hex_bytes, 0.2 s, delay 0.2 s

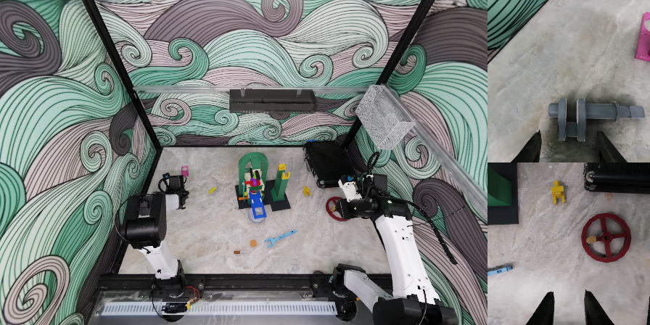R 378 696 361, -7 88 46, 99 0 14, 30. L -349 865 518, -43 72 54, 83 8 55, 51. Camera 887, 0 76 64, 100 0 0

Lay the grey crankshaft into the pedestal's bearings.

800800800800800800AB68008048068008008006FD
